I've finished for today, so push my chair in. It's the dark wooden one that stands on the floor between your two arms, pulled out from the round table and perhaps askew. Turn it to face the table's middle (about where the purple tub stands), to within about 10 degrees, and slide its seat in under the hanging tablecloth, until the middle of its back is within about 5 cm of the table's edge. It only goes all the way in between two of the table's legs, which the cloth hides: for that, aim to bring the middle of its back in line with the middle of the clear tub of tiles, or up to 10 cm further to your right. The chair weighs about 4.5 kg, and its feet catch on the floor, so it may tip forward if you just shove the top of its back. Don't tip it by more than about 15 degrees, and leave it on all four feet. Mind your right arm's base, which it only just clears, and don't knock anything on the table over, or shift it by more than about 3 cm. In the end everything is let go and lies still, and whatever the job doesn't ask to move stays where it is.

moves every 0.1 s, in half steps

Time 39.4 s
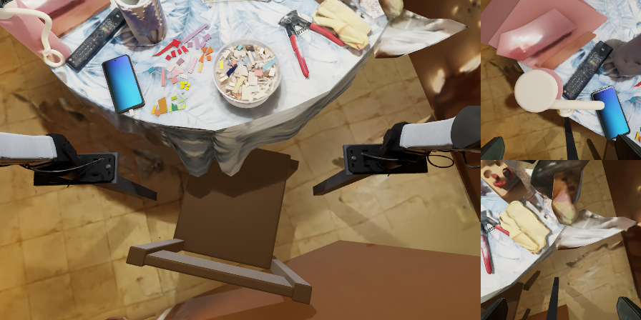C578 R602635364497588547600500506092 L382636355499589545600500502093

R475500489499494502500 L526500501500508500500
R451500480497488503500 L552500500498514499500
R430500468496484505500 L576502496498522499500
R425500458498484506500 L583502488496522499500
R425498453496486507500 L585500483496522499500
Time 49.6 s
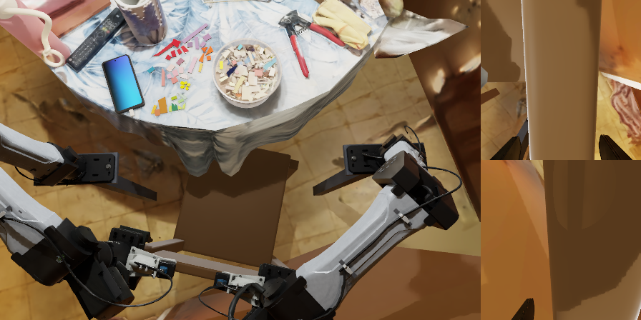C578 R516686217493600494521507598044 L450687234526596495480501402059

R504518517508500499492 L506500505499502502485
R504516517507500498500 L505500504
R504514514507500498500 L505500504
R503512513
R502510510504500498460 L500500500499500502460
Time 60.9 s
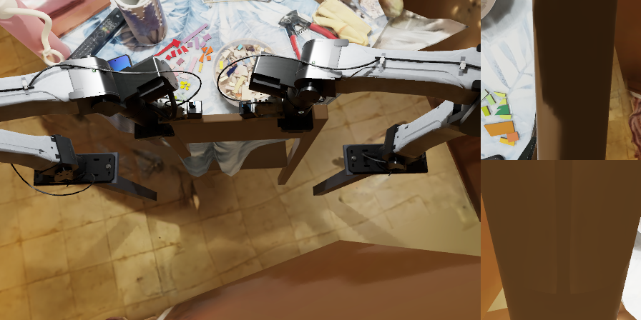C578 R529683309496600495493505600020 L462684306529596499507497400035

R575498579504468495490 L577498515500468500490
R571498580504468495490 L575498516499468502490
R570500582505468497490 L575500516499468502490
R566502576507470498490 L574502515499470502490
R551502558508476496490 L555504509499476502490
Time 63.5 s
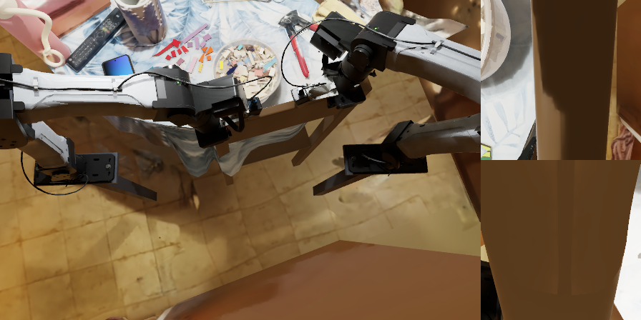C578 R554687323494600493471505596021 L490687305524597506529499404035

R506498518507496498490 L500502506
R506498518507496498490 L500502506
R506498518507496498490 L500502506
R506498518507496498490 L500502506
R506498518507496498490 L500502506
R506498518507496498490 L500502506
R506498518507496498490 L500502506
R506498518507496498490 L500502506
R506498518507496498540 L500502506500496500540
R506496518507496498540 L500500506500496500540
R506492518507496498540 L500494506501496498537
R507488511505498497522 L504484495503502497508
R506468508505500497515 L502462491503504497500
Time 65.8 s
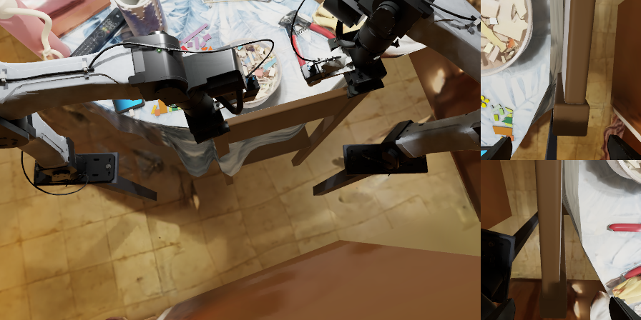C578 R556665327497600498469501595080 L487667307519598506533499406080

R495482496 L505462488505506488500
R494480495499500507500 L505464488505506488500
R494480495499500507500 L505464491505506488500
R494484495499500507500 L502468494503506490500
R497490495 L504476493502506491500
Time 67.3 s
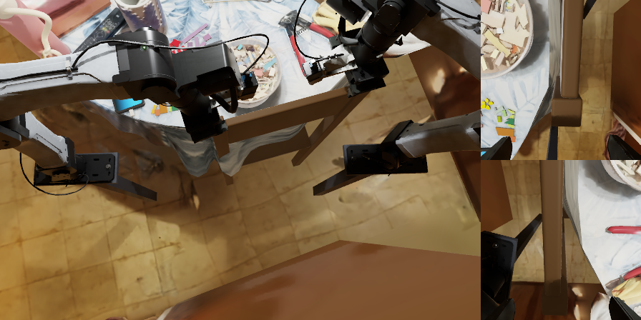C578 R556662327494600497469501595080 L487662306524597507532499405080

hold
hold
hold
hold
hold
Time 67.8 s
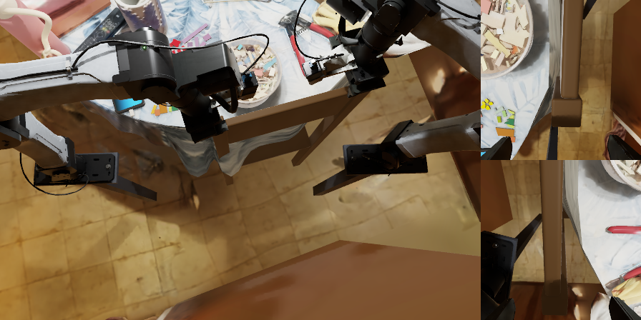C578 R556662327494600497469501595080 L487662306524597507532499405080

hold
hold
hold
hold
hold
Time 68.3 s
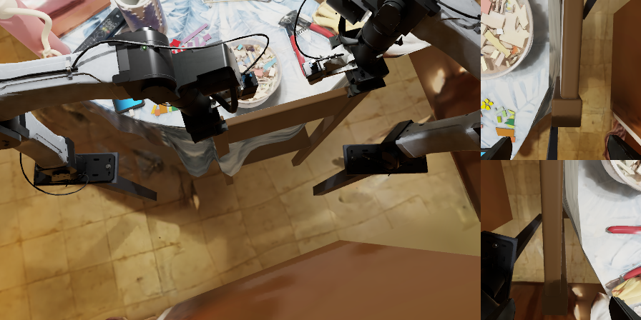C578 R556662327494600497469501595080 L487662306524597507532499405080

done
